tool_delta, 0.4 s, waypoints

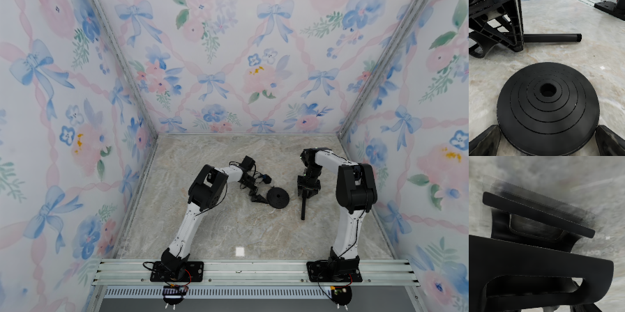R 343 864 452, -7 96 -28, 97 0 -26, 45. L 175 871 461, 84 42 -34, -38 0 -93, 92. Camera 883, 0 78 63, 100 0 0

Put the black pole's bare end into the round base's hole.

R500501502500501500499 L506508507499498498500
